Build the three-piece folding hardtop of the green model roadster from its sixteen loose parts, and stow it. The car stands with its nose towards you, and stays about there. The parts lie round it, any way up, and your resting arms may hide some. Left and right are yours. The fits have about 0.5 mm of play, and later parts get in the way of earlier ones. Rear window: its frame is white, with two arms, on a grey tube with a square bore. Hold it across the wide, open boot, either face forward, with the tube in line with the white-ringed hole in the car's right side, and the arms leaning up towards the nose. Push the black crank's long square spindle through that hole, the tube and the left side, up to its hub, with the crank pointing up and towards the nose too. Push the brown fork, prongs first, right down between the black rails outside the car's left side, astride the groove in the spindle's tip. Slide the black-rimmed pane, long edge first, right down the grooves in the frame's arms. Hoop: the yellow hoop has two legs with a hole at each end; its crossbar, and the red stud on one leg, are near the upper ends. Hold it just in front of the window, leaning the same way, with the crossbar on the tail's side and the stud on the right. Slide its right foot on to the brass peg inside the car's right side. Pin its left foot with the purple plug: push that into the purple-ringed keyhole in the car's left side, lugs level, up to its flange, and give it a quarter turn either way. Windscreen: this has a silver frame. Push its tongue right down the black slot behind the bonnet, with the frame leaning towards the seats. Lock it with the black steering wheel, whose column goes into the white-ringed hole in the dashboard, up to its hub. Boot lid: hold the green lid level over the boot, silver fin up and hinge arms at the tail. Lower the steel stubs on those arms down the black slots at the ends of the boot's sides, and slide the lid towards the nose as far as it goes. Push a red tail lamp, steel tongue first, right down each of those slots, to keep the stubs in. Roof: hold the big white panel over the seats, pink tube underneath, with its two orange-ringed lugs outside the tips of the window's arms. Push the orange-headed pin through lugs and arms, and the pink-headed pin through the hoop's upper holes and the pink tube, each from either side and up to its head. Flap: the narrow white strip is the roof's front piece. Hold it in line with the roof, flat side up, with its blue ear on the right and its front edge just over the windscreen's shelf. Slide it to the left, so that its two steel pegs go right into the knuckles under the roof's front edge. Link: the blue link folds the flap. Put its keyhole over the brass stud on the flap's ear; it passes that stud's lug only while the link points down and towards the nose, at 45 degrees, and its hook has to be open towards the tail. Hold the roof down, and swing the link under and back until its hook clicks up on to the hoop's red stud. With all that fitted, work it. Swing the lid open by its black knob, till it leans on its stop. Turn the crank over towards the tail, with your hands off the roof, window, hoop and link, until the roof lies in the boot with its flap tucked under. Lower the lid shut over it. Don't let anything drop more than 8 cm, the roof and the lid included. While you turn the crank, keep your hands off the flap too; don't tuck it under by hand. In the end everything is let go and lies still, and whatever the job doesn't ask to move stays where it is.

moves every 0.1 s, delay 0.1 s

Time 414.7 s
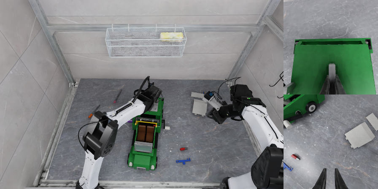C550 R584681370465585539575500567016 L508696398506581559599501487010

L498516481491501500490
L497517479490501501490
L496518479490501501490
L495519477488501501490
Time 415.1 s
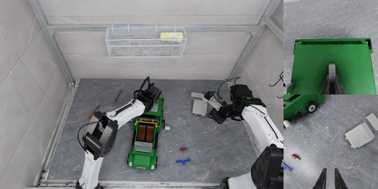C550 R584681370465585539575500567016 L508696398507580559599501487010

L494521475487501502490
L494523472486502502490
L493524470484502503490
L493525469484502503490
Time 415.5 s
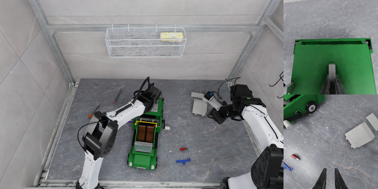C550 R584681370465585539575500567016 L508696398507580560599501487010

L493526466482502504490
L492528464481503504490
L492529462480503504490
L492530460480503505490
L492530460480503505490
L491530460480503504490
L492528463481503504490
L493527465482502504490
L493525468483502503490
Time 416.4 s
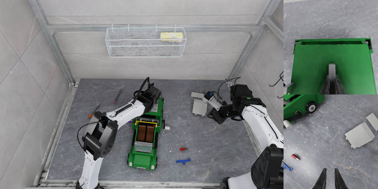C550 R584681370465585539575500567016 L508696398507580560599501487010

L494523470484502503490
L494522473485502502490
L495520475486501502490
L495519477487501501490
L495518478488501501490
L495516481489501501490
L496514483490500500490
L496512486491500500490
L497511488492500499490
L498509490493500499490
L499507491494500498490
L499507491494500498490
L499507491494500498490
L499508491494500498490
L499507491494500499490
L499507491494500499490
L499507491494500498490
L499507491494500498490
L499507491494500498490
L499507491494500499490
L499507491494500498490
L499507491494500499490
L499507491495500499490
L499507491495500499490
L499507491494500499490
L499507491494500499490
L499507491494500499490
L499507491495500499490
L499507491494500499490
L499507491495500499490
L499507491495500499490
L498510491493500499490
L497512491492500500490
L497513488491500500490
L498514485490501500490
L498515482490501501490
L498517480489501501490
L497517478489501501490
L497518476488502502490
L497520474487502502490
L496522472486502502490
L495523471485502503490
L494524470484502503490
L494526467483502503490
L493527465482503504490
L492529462481503505490
L492531460480503505490
L491532457479503505490
L491532457479503506490
L491532457479503506490
L491532457479503506490
L492530460480503505490
L492529462481503505490
L493527465482502504490
L493525467483502504490
L494524470484502503490
L494522472486502503490
L495520475487501502490
L495520475487501502490
L495518478488501502490
L496517480489501501490
L496515482490501501490
L497513485492500500490
L498511487493500500490
L499510488493500499490
L499508490494500499490
L499508491495500499490
L500507491495500499490
L499508491495500499490
L499508491495500499490
L499508491495500499490
L499508491495500499490
L499508491495500499490
L500507491495500499490
L500508491495500499490
L498510491493500499490
L497512491491500500490
L498513488491501500490
L498514485490501500490
L498516482490501501490
L498517479489501502490
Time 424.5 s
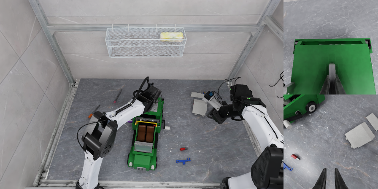C550 R584681370465585539575500567016 L508696398508580559599500487010

L498517478489502502490
L498518477488502502490
L496520475487502502490
L495522473486502503490
L495524470485502503490
L494525469484502504490
L494526467483502504490
L493528464482503505490
L493529462481503505490
L492531459480503506490
L492532458479503506490
L491533456478504506490
L491534454477504507490
L491534454477504507490
L491534454477504507490
L491533456478503506490
L492531459480503506490
L493529462481503505490
L493528464482503505490
L494526467483502504490
L494524469484502504490
L495523472485502503490
L495521474486502503490
L495520476488501502490
L496518478489501502490
L496516481490501501490
L497514483491501501490
L497513486492500501490
L498511488493500500490
L499509490494500500490
L499508492495500499490
L500508491495500500490
L500508491495500500490
L500508491495500500490
L500508491495500500490
L500508491495500500490
L500508491495500500490
L499508491495500499490
L500507493495500499490
L500507493495500499490
L500507492495500499490
L499509491495500500490
L498512490494500502490
L498513487493501502490
L497514485492501502490
L496515483492501502490
L496516480491501503490
L496516479491501503490
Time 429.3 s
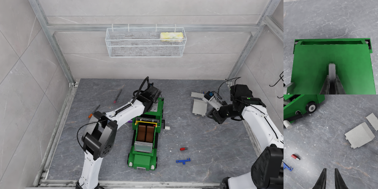C550 R584681370465585539575500567016 L508696398508580559599500487010

L495518477489501504490
L495520474488502504490
L494521472487502505490
L494523469486502505490
L494524468485502505490
L493526466484502506490
L492527463483503506490
L492529461482503507490
L491531458481503507490
L491531457480503508490
L490533455479504508490
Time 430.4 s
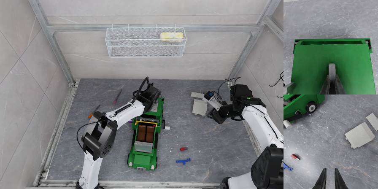C550 R584681370465585539575500567016 L508696398508580560599499487010

L490534452478504509490
L490536450477504509490
L489535450477504509490
L489535450477504509490
L490534453478504509490
L490532456479504508490
L491530458480503508490
L492529460482503507490
L492527463483503507490
L493525465484503506490
L493524468485502506490
L494522470486502505490
L494522471486502505490
L495520474488502505490
L495518476489501504490
L495516478490501504490
L496515481491501503490
L496513483492501503490
L497511486493500502490
L497509488494500502490
L497507490495500501490
L498506492496500501490
L498506492496500501490
L498507492496500501490
L498507492496500501490
L498506492496500501490
L498507492496500501490
L498507492496500501490
L498506492496500501490
L498507492496500501490
L498507492496500501490
L498506492496500501490
L498507492496500501490
L498507492496500501490
L498507492496500501490
L498507492496500501490
L498507492496500501490
L497504494496499501490
L497501496495499501490
L497499498495499501490
L498497499495499501490
L498497499496501503490
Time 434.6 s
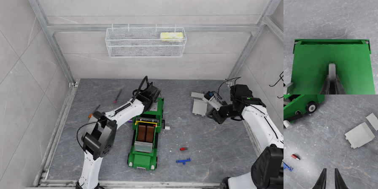C550 R584681370465585539575500567016 L508695398509581558599496489010

L498496500497502504490
L498496500498502505490
L498497500499502505490
L498498500500502505490
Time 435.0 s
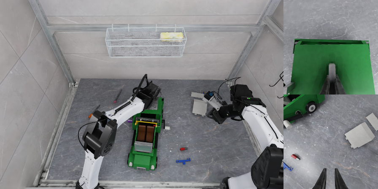C550 R584681370465585539575500567016 L508694398509583556599496490010

L498497500500502504490
L498498500500502504490
L498498500500502504490
L498498500500502504490
L498498500500502504490
L498498500500502504490
L498498499501502504490
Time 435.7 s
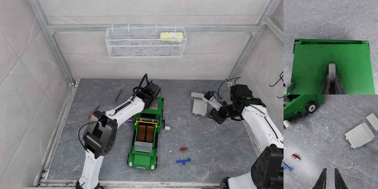C550 R584681370465585539575500567016 L508694398509583555599496490010

L497498499501502504490
L498498500501502503490
L498498500501502503490
L498498500501502503490
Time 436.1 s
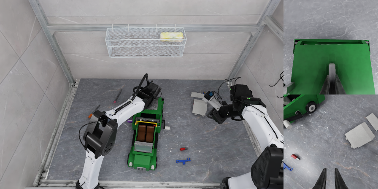C550 R584681370465585539575500567016 L508694398509583555599497489010

L498498500501501503490
L498498500501501503490
L498498500501501503490
L498498500501501503490
L498498500501501503490
L498498500501501503490
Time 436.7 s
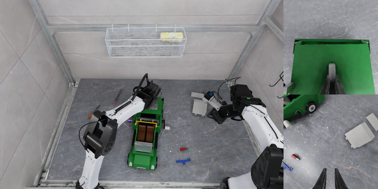C550 R584681370465585539575500567016 L508694398509583555599497489010

L498498500
L498497501
L499497501
L499497501
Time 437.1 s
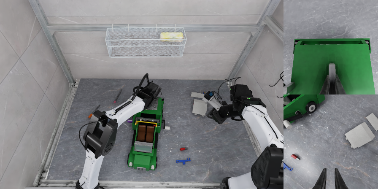C550 R584681370465585539575500567016 L508694398508584554599498488010

L499497501
L501497501
L503497501
L502497501
L502497501
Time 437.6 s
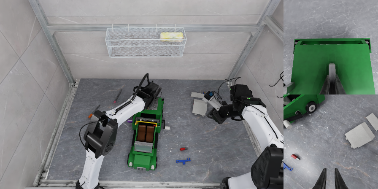C550 R584681370465585539575500567016 L508695398508584554599499487010

L502497501
L502497501
L502497501
L502497501
L502497501
L502497501
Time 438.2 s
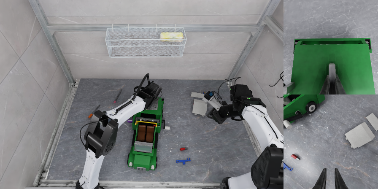C550 R584681370465585539575500567016 L508695398507584554599500488010

L502497501
L501497502
L501496503
L501496502
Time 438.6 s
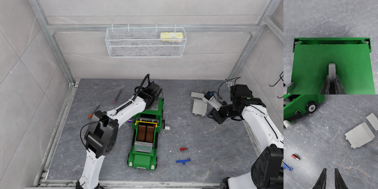C550 R584681370465585539575500567016 L508695397506584554599500488010

L501496502
L501496502
L501496503
L500496503
L501497502
L501497502
L500497502
L500497502
L500497502
L500497502
L500497502
L500497502
L500497502
L500499502
L500501501
L500503501
L500504501
L500506501
L500508501
L500509501
L500510501
L499509501
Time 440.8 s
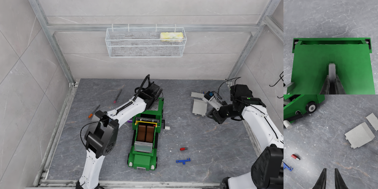C550 R584681370465585539575500567016 L508695397506583555599500488010

L499508501
L499508500
L499508500
L499508500
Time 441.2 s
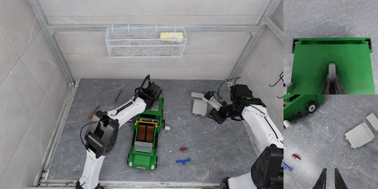C550 R584681370465585539575500567016 L508696398506583555599501488010

L499507500
L499507500
L500505500
L499503500
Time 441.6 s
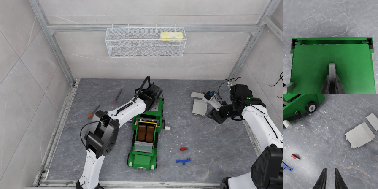C550 R584681370465585539575500567016 L508697398506583555599501488010

L500502500
L500502500
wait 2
L498503501499500498490
L497503502
L497503501
L497500502
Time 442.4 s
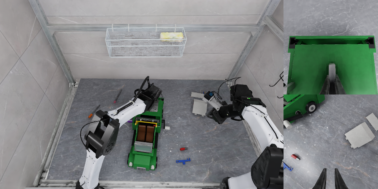C550 R584681370465585539575500567016 L508698397507584554599499488010

L497500502
L497500502
L497500502
L497500502
L497500502
L498500501
hold
L499500498499501500490
L499501495498502501490
L498502492497502501490
L497503490497502501490
L497503489496502502490
L497504487496502502490
L497504484495502502490
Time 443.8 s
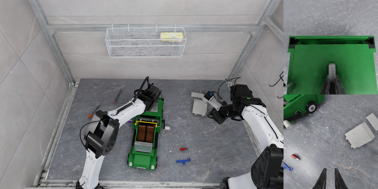C550 R584681370465585539575500567016 L508698397508583555599499488010

L497505482494502502490
L496506480493502503490
L496508479492502503490
L496510477491503504490
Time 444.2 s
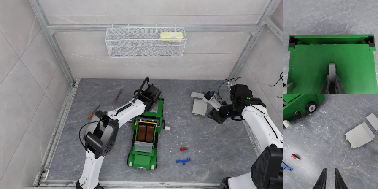C550 R584681370465585539575500567016 L508698397508583555599499488010

L495511475490503504490
L495513474489503505490
L495514473489503505490
L494515471488503505490
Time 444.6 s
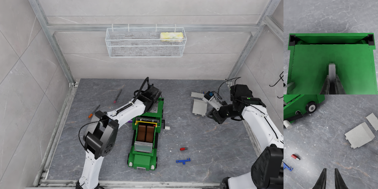C550 R584681370465585539575500567016 L508698396508583555599499488010

L493517469486504506490
L493519467485504506490
L493520466485504506490
L493520467485504507490
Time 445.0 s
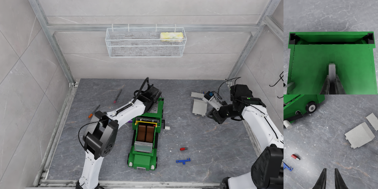C550 R584681370465585539575500567016 L508698395508584554599499488010

L493520467485504506490
L493519470486504506490
L494517472487504505490
L494515475488503505490
L495514477490503505490
L496512480491503504490
L496511482492503504490
L497509484493502503490
L497508486494502503490
L497506489495502502490
L498504491496502502490
L498502494497501501490
L499501496498501501490
L499499498500501500490
L500497501
L499498500
L499498500
L499498500
L499498500
L499498499
L499498499
L499498500
L499498499
L499498499
L499498500
L499498500
L499498499
L499498500
L499498499
L499498500
L499498499
L499498500
L499498500
L499498499
L499498500
L499498499
L499498499
L499498500
L499498499
L499498499
L499498500500500500514
L499498499500500501512
L499498500500500501510
L499494505503500500500
L499494505503500500500
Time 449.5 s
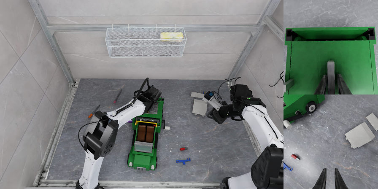C550 R584681370465585539575500567016 L508699394508585552599498487021

L499494505503499501500
L499494505503499501500
L499494505503499501500
L499494505503499500500
L499494505503499500500
L498488501503499500500
L497481496504499500500
L497474492503499500500
L496468488503499501500
L497462488505499500500
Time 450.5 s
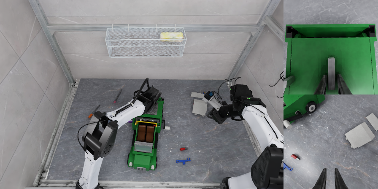C550 R584681370465585539575500567016 L507699391507587549599499487021

L498455491507499499500
L486449492503495497500
L475447492498492495500
L477453497499492495500
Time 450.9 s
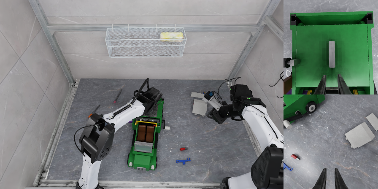C550 R584681370465585539575500567016 L505695383506590542599499488021

L473456497496490494500
L469462493493489494500
L465466489490488494500
L462468486489488494500
